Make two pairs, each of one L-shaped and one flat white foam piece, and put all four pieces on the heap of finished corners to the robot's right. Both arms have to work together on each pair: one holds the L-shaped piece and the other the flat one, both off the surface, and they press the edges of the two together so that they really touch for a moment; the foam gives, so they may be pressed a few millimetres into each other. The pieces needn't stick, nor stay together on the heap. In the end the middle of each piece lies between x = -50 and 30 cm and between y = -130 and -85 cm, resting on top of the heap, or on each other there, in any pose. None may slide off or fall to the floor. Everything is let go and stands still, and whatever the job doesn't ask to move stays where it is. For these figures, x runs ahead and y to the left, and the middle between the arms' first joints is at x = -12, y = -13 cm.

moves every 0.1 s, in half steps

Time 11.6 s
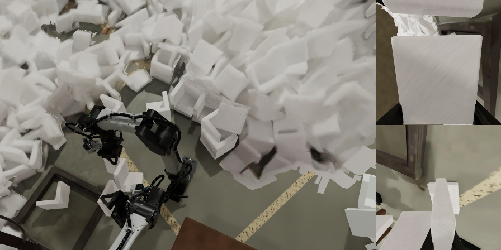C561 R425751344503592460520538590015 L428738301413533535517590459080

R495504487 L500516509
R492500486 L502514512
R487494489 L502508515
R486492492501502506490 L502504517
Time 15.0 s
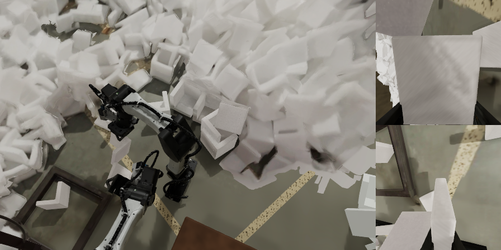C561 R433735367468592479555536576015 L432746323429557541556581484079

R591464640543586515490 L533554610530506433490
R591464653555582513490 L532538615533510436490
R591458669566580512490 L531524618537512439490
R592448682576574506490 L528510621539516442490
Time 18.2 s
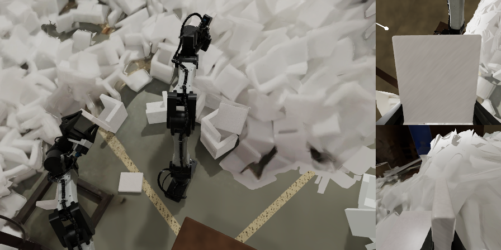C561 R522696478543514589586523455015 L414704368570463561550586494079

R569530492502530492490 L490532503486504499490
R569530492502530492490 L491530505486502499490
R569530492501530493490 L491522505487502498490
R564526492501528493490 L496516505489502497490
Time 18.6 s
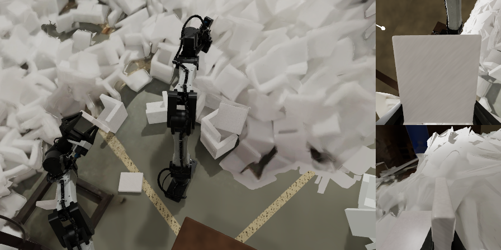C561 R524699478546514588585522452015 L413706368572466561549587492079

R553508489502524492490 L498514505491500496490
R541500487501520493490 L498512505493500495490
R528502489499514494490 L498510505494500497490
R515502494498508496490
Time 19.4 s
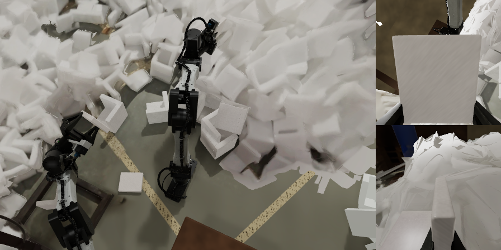C561 R531700476555512582580519443015 L412708369571467562550586488079

R494496501 L502496499
R494496501 L502496499
R494496501 L502496499
R494496501 L502496499
R494496501
R494496501 L502496499
R494496501501498502540 L502496499
R496496502501498502540 L502496499
R498498501501500502540 L501496497
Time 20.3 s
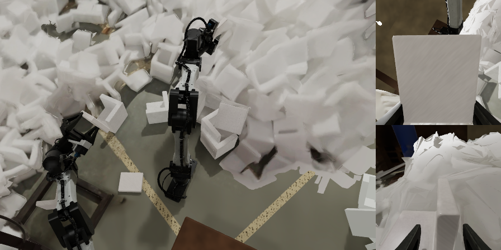C561 R531700476555512582580519443057 L412708369571467562550586488079

R498496501501500502540 L501494497
R498498501500500500535 L501494497
R500498500500500500516 L501492497
L501492497
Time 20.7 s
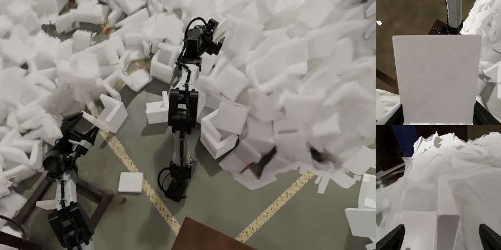C561 R531700476555512582580519443094 L412709369571467562550585488079

L501492497
L501492497
R493494488 L501492497
R487490477498502501500 L501492497
R468484449496500502500 L500492500
R450478422494500501500 L500494500
R412476393484484509500 L500494500
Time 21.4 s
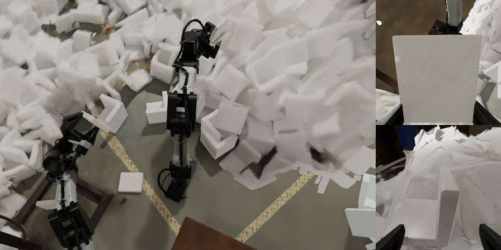C561 R526702471553517583581517445094 L412709369571467562550585488079

R384474381478468514500 L500492500
R369490378470452524500 L500492500
R358514384462438530500 L502492499
R354542389455430539500 L501492497
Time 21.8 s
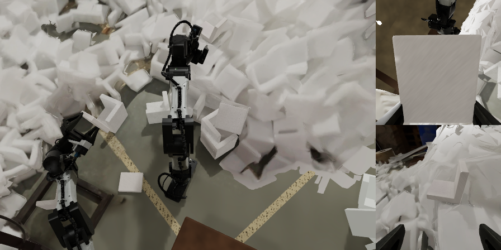C561 R507693453532528591590521462094 L412709369571467562550586488079

R350562389451426543500 L501494497
R347564384451424548500 L501494497
R346554379453424551500 L500494500
R348540374457424555500 L500494500
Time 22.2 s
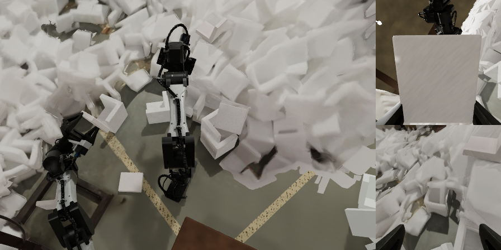C561 R487699439492549587593536489094 L412708369571467562550586488079

R349526371461424558500 L500494500
R351514367463424561500
R355508361461424562500
R363506356455428564500
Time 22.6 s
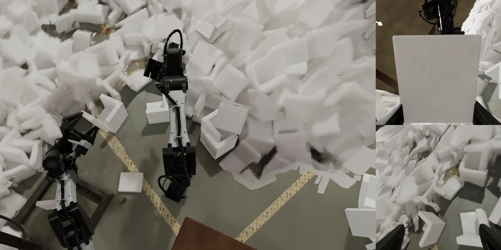C561 R467700423450554568579560511094 L412708369571467562550586488079

R369506350448428563500
R382506344438432562500
R391504339432436558500
R403500337423442554500
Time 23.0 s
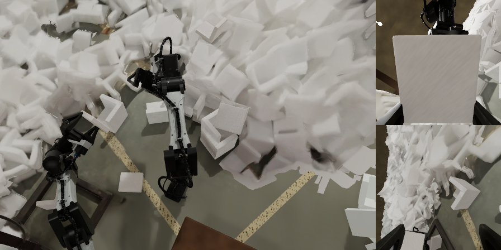C561 R450701404420549534556582513094 L412708369571467562550586488079

R411496339413444550500
R423494348403452544500
R427492360396456539500
R430494386411464529500
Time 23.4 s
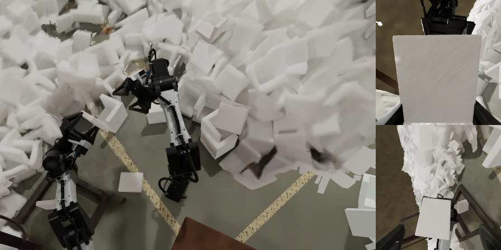C561 R437701384408539495539591489094 L412708369571467562550586488079

R428496407427472520500
R441504430448480513500
R453502448466488509500
R472496461482492510500
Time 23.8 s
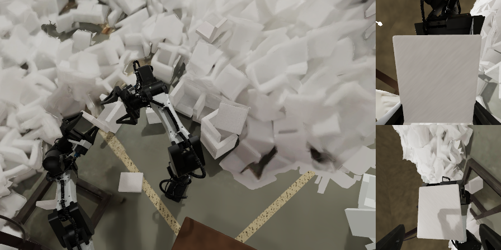C561 R428704375408533477539587470094 L412708369571467562550586488079

R482490464491494509500
R491490475495494507500
R497494481495496507500
R498496485496496505500
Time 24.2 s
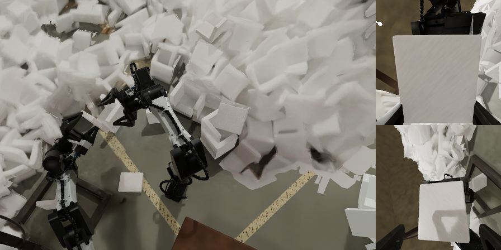C561 R425703372408531476537587468094 L412708369571467562550586488079

R500498484496496505500
R501496481498494505500
R501498481498494505500
R502496483498494505500
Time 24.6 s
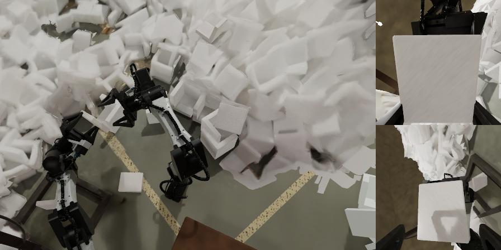C561 R425703372408530476537587467094 L412708369571467562550586488079

R502496487498496505500
R501496493
R500498496
hold
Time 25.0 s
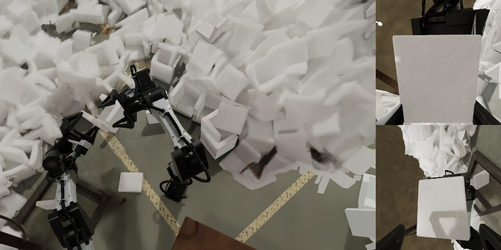C561 R425703370408528474536588467094 L412708369571467562550586488079

hold
hold
hold
R496496502
R493490504504500503500
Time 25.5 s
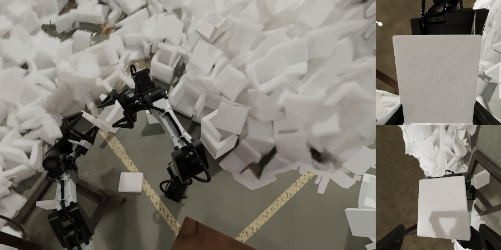C561 R425703370408527473535588467094 L412708369571467562550586488079

R487492498
R484498491
R483504486
R485506490
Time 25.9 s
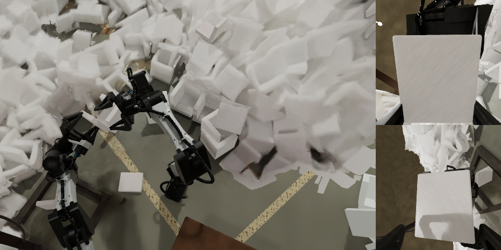C561 R423702366408525470534589469094 L412708369571467562550586488079

R486506499503506496500
R486508503502506495500
R488506507503506494500
R490504510504508495500
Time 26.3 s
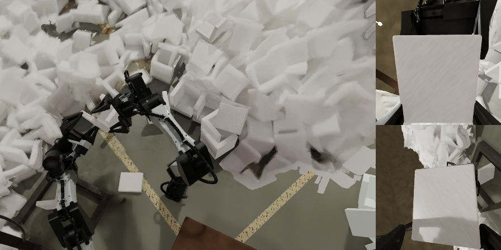C561 R421702364408525469535588468094 L412708369571467562550586488079

R492502514504508495500
R495502516505508497500
R497504515504508495500
R497504515505508497500
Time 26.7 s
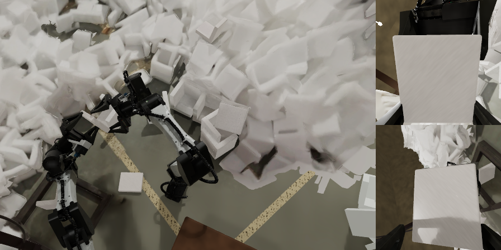C561 R421702364408525469535588468094 L412708369571467562550586488079

R497504515505508497500
R497504515505508497500
R498504513505506497500
R499502510504504498500
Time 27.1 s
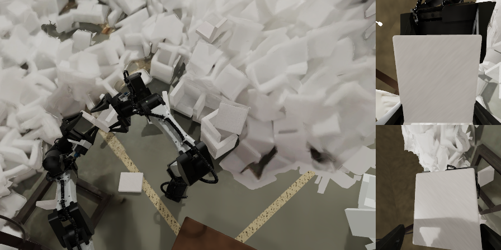C561 R420702365408526471535588468094 L412708369571467562550586489079

R499502507
R500500504
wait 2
R501500502502500499500
R501502502503500496500
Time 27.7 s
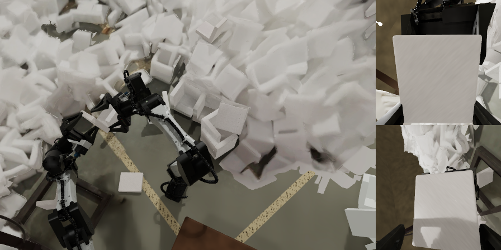C561 R420702365408527472535588469094 L412708369571467562550586489079

R499504498508498493500
R498504496509496491500
R496502493511492487500
R494502489512490484500
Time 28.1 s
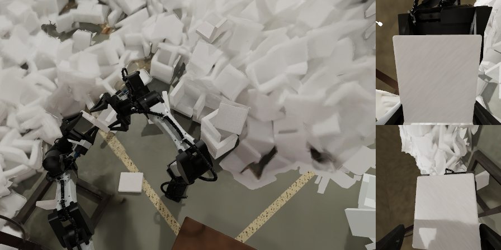C561 R420702366409532473539589474094 L412708369571467562550586489079

R495506487512488484500
R496506484515488485500
R496504484513488486500
R496504484512488489500
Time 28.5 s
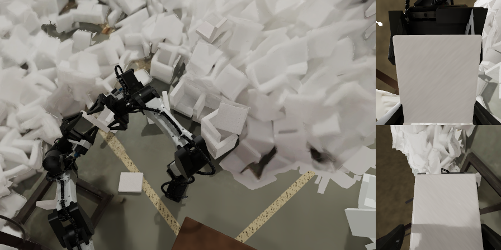C561 R419702365412539471544588483094 L412708369571467562550586489079

R498504488507492492500
R500504488503494494500
R502504492500496496500
R501502493
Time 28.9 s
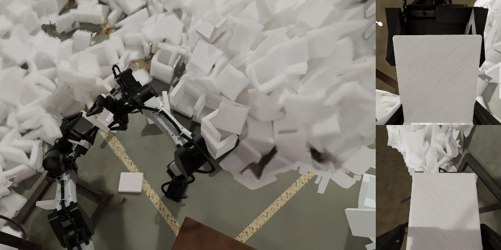C561 R419703364414542471547587487094 L412708369571467562550586489079

R501502493
R501500493
R500500496
hold
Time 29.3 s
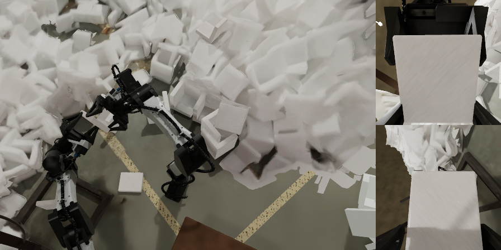C561 R419703364415543470548587487094 L412708369571467562550586489079

hold
hold
hold
hold
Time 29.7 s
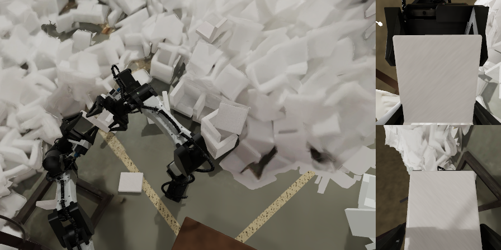C561 R419703363415543469549586487094 L412708369571467562550586489079

R500498500500500500460
R500498500500500500460
R499498498500500500460
R499498498500500500460
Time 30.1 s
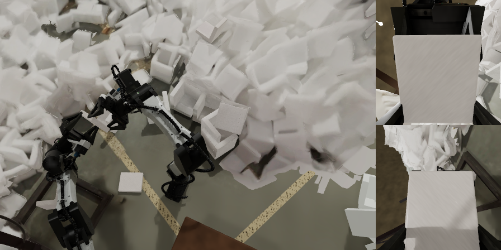C561 R419703364415543469549586487080 L412708369571467562550586489079

R499498498500500500460
R499498498500500500460
hold
hold
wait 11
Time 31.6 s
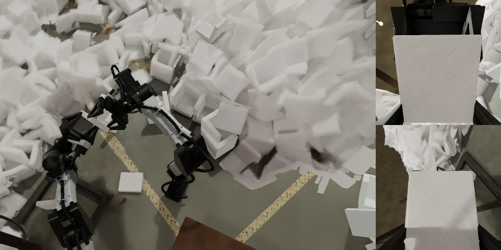C561 R419703364415544469549586487080 L412707369571466562551586489080

L502504499500500500514
L502502499500500500514
L502502499500500500513
hold
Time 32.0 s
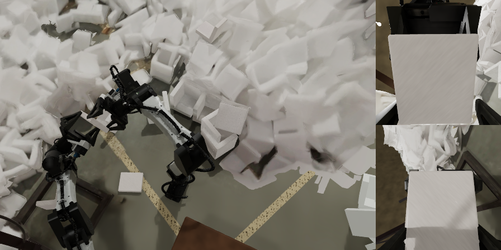C561 R418703363416544469549586488080 L412708368572468562549586488093

R502500504 L496500502
R502500504 L496500502
R516500500497496499490 L491500487501500497500
R528502496496492497490 L484502475504502498500
R548496503497492495490 L452512472488500482500
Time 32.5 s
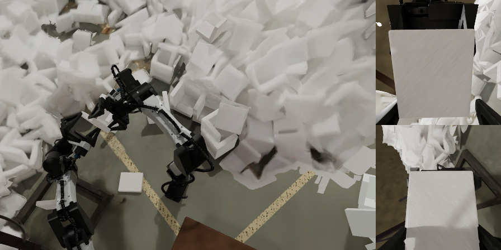C561 R420703362416544468550586487080 L412709368572467562550586488093

R561490515501494493490 L418522472471496468500
R580490559514510481490 L399528492449492446500
R596494595526524468490 L399516508436488430500
R611500619538536454490 L420498521430484420500
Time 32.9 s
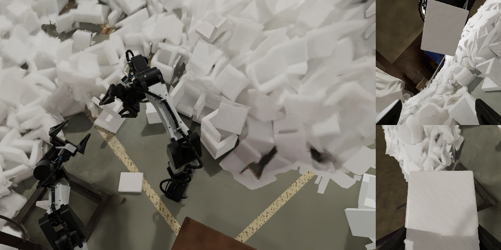C561 R431696376416552482554584491080 L397715365561469573568568472093

R620512623542540443490 L431492531427480413500
R629520618539542435490 L438504532426474411500
R636524622536544432490 L433526532423468410500
R644526624530544431490 L433550523420464409500
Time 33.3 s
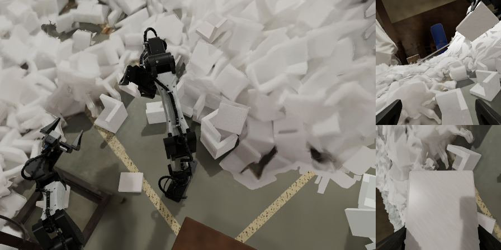C561 R449693397431571516571570494080 L389714369541478588590524464093

R649526626526546431490 L433562514418458410500
R658526625521546431490 L434566500419452412500
R663526622518546433490 L433562487424448416500
R673522615516546434490 L433556470427442422500
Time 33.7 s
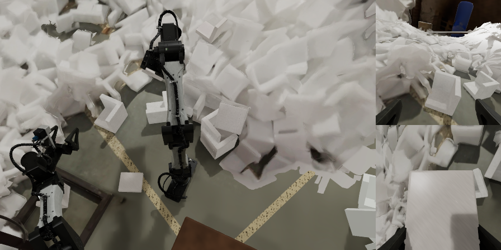C561 R471693417459582540585550483080 L381722370516503599596475485093

R680520606513548433490 L435556456429436425500
R688512593513550433490 L434556438432428430500
R694504587515552432490 L432556423434424434500
R702496580515554432490 L434558406435418440500
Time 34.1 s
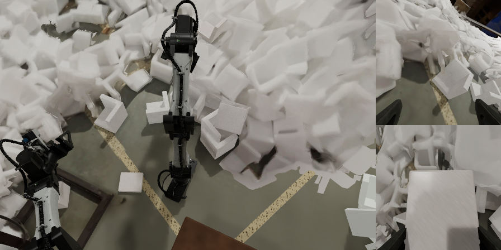C561 R492693428488586550589532467080 L373727365494531595584450522093

R706490576514556430490 L437558393436416446500
R705490570512558434490 L442556379436412455500
R704492563510560435490 L447544371439412463500
R678506562507554446490 L455532360439412477500
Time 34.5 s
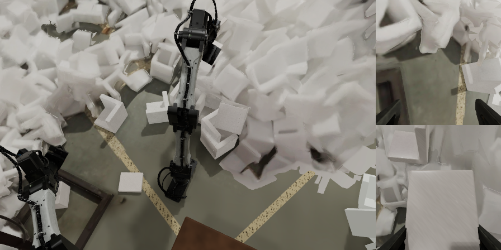C561 R522693439528580553581509443080 L365741346471570566549452573093

R656518563503548452490 L462526352438412484500
R615532564501536465490 L469522341437414494500
R587544562499528473490 L476516337435418502500
R560546551497520481490 L479508347440426511500
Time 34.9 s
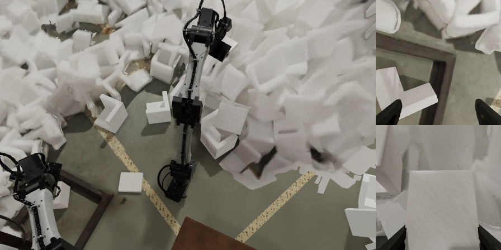C561 R535699448544576547574498433080 L361747323457587525514479597093

R546544541498516483490 L478498361445434517500
R537540530498514488490 L477512401461454517500
R530540525496514489490 L477530437474468514500
R526544518494512489490 L481540462482480510500
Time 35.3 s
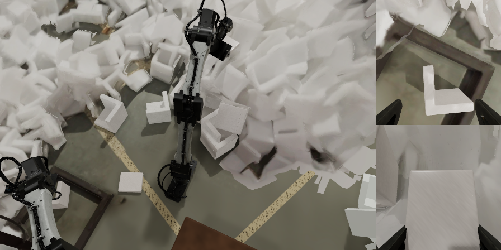C561 R537703452547575546573497431080 L359748310450586500494497600093

R524552514491510491490 L486554467484486504500
R524546510491510491490 L487544477488490502500
R523528508494510489490 L490534490492492502500
R522520506497510490490 L486524496496492505500
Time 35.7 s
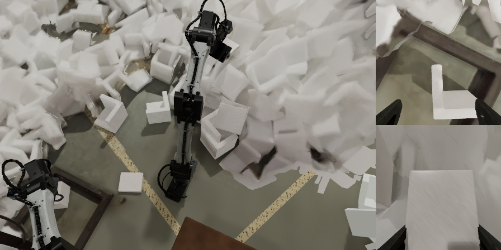C561 R537706453547576544572496431080 L359751307450587495493502600093

R522522506494510489490 L487524498496492505500
R521522505494510489490 L487524498496494505500
R521522505494510489490 L487524498496494505500
R518522504493508492490 L488524500495494503500
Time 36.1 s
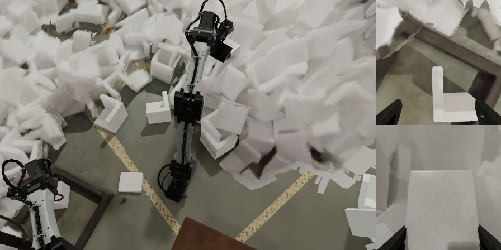C561 R539707453549576543570494429080 L359752307449586494491502600093

R511518503494506494490 L492522498
R507510501 L495514498
R504504498
R504504498 L496494502
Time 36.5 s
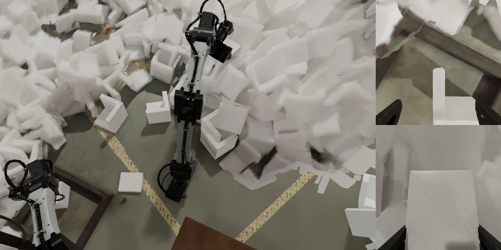C561 R539709454552575541569492428080 L358755306449585491490504599093

R504504498 L498494501
R504504498 L498494501
R504504498 L498494501
R504504498 L498494501
L498494501
L498494501
L499494503
L501496502
L499494503
R500502500500498500516 L501496502
R499502498500498500516 L501496502
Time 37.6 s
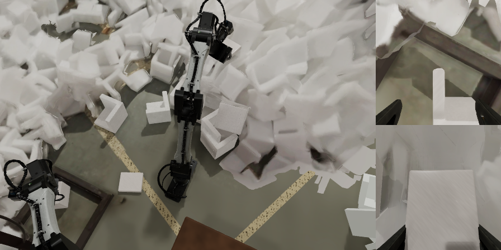C561 R539710454552575540569491428087 L358755306449585491489504599093

R499502498501498502514
R498490501
R497492499
R497492499
R491482489501500502500
R486474478498500501500
R461444476504496500500
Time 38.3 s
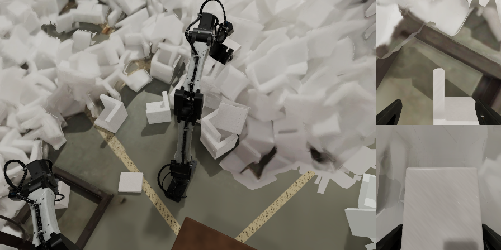C561 R539710454552575540569490428094 L358755306449585491489504599093

R437416473511494499500
R386408480515480498500
R344414483515468498500
R319436474509458500500
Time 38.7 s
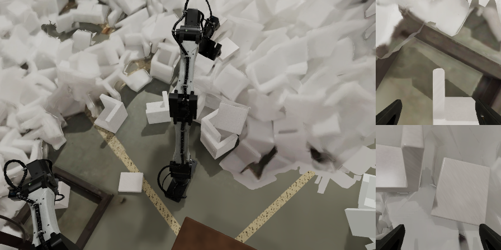C561 R521703454546574549578492437094 L358755306449585491489504599093

R317456466504456500500
R325478457500456500500
R331492454498454501500
R333496446501452502500
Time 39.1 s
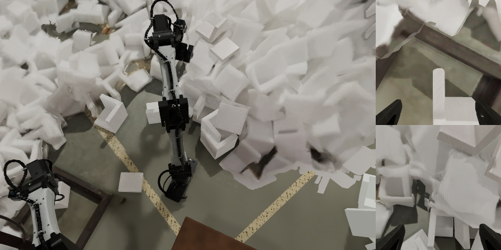C561 R492705448533577555591489460094 L358755306449585491489504599093

R335492440502450504500
R337490428505448504500
R339492420503446505500
R348502406501444506500
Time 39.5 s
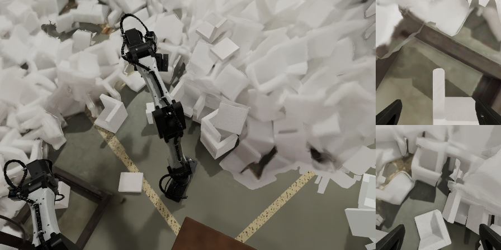C561 R465709437518579558598487487094 L358755306449585491489504599093

R354506400501444506500
R365512387498442505500
R372512379498442505500
R384516368498442505500
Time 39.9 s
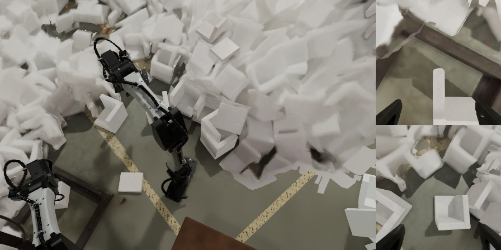C561 R443717419502582557597485517094 L358755306449585491489504599093

R394520362498440505500
R410524353497440506500
R421528349497440506500
R437532345496438505500
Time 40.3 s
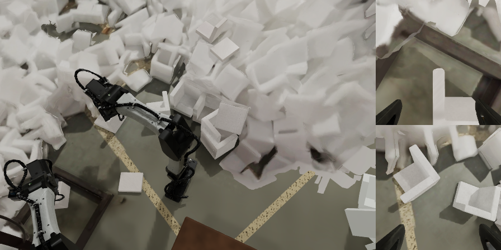C561 R430725398489585552588484544094 L358755306449585491489504599093

R446536340495436503500
R464542339493436504500
R477546339493436504500
R496552340492434502500
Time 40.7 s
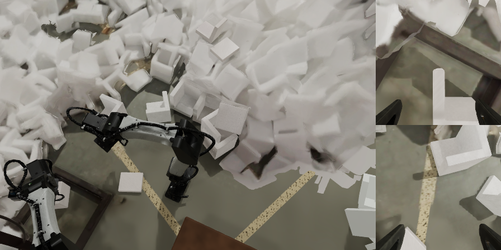C561 R425736371476587543567483572094 L358755306449585491489504599093

R505556344492434502500
R520562350492432502500
R532568355493432499500
R537574368492432502500
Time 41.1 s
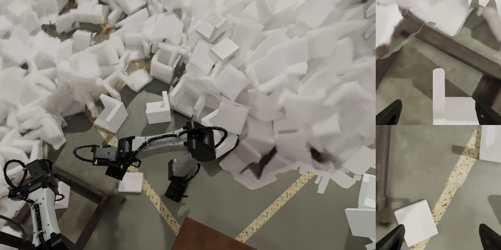C561 R430751344467590528532482593094 L358755306449585491489504599093

R536576379491434505500
R524576416493450504500
R509572442493464504500
R498554471495482503500
